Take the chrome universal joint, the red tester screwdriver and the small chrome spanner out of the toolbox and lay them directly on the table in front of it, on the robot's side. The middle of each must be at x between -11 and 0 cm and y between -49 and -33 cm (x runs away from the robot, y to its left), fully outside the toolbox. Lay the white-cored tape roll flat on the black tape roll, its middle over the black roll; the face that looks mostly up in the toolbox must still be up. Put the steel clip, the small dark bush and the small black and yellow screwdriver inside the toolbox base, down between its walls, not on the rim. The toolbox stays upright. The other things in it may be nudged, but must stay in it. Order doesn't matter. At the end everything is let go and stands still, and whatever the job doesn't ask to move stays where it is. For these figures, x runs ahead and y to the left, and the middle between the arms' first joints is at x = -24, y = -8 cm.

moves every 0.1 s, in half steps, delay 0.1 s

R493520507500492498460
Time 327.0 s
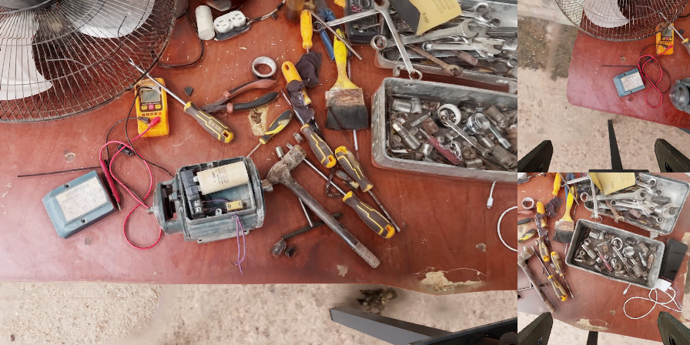C572 R597564294492587549598498520092 L423567255490589545598501520092

R489542516497484496460
R482560524497476494461
R474566525499468494480
R470566524499466494491
R468568525499464494500
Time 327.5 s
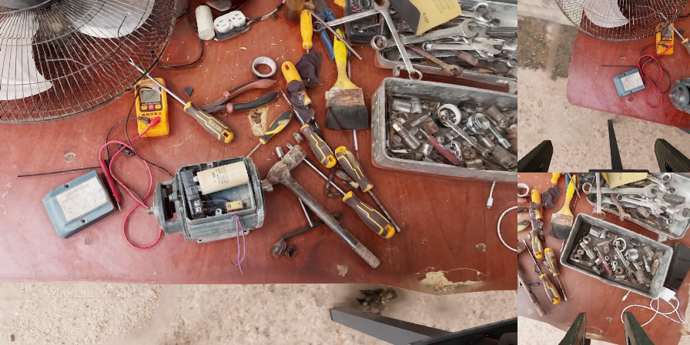C572 R596575298491589545595495530034 L423567255490589545598501520092

R468570526497462494500
R468570526497464494500
R468572526497462494500
R467572527497462494500
R468570525497462494500
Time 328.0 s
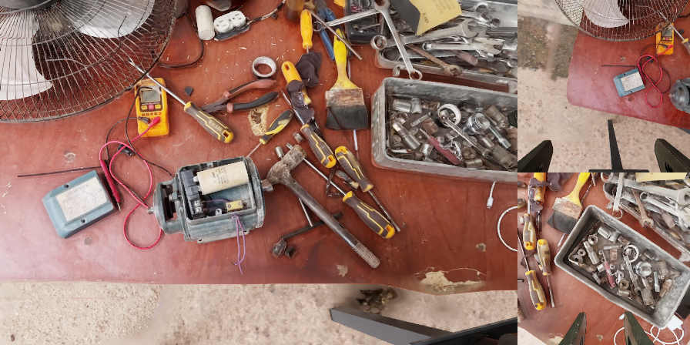C572 R591592304486590541586491550034 L423567255490589545598501520092

R468572525497462494500
R466572525497462494500
R466570525497464496500
R468574525495462497500
R468574525495462497500
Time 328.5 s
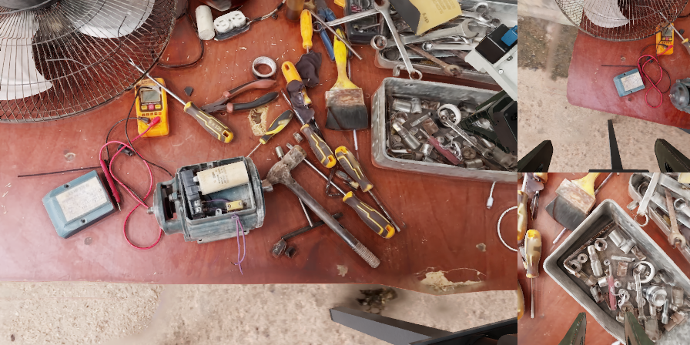C572 R586608309482592534574489567034 L423567255490589545598501520092

R468572525497462496500
R471566518495468497500
R476554513496474499500
R480544510496478499500
R481536508496482501500
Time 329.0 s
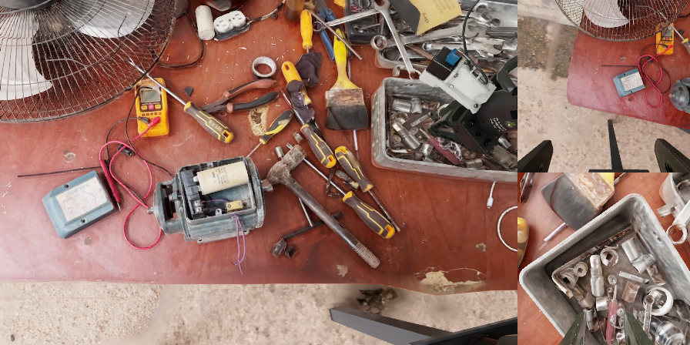C572 R583622313481594527561490578034 L423567255490589545598501520092

R483526505498486502500
R484520503498490502500
R486518501496492503500
R486520501496494503500
R488522502496494503500
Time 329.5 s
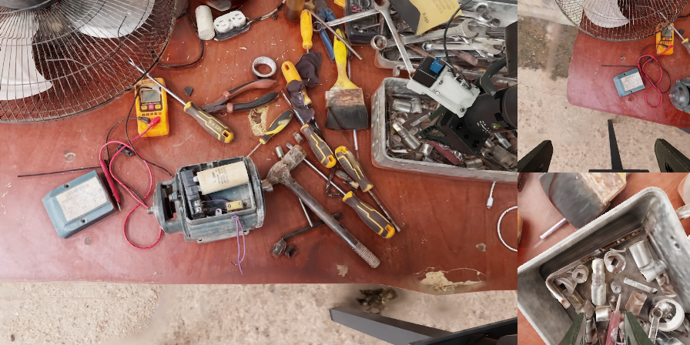C572 R583626313481595524558491581034 L423567255490589545598501520092

R488520502497496505500
R488522500494496503500
R488516500497496505500
R488510502499496504500
R488504502
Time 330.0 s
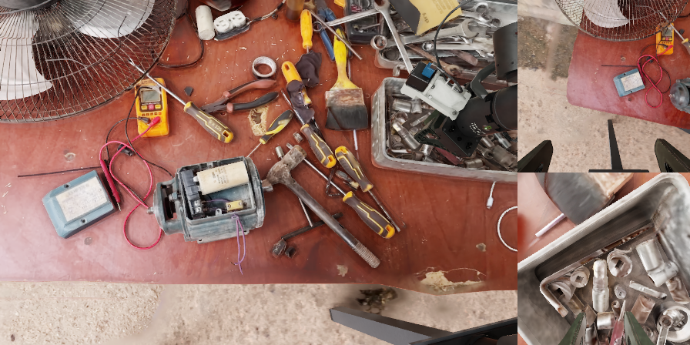C572 R583629313481596521558493581034 L423567255490589545598501520092

R488504502
R488502502501496504500
R488502502
R490502500
R492502500
R496502501
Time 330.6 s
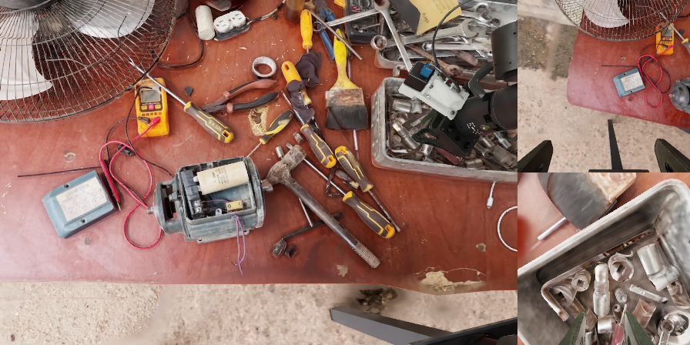C572 R581629313479595522557494582034 L423567255490589545598501520092

hold
hold
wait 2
R500502498498502500492
R498506498496502501492
R498510498496502501494
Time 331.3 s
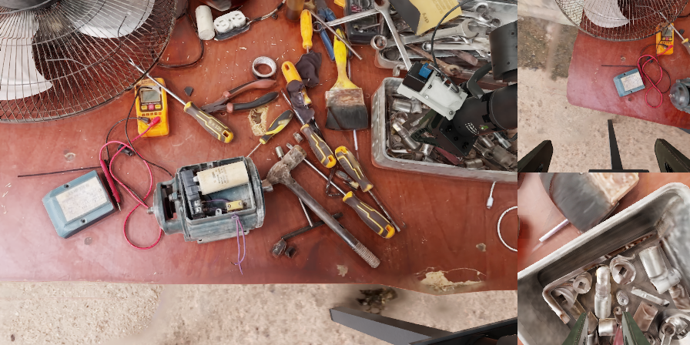C572 R581630313479596521556494583027 L423567255490589545598501520092

R498512498
R500510500496502501500
R500510500
R500512500
R500510502498502498500
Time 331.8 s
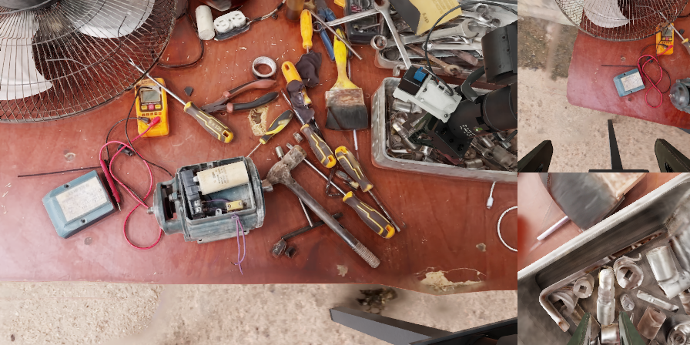C572 R581633313479596519556496583025 L423567255490589545598501520092

R500510500
R500512500496502499500
R502514502
R502516502496502499500
R502510502
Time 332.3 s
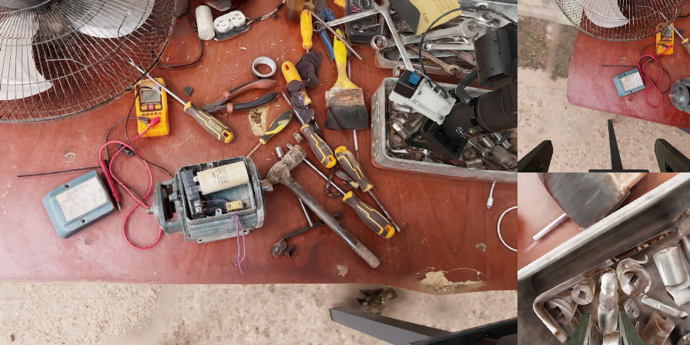C572 R580636312479596516556498583025 L423567255490589545598501520092

R503510504498502498500
R503512504498504498500
R503510504
R503506504
R503500504
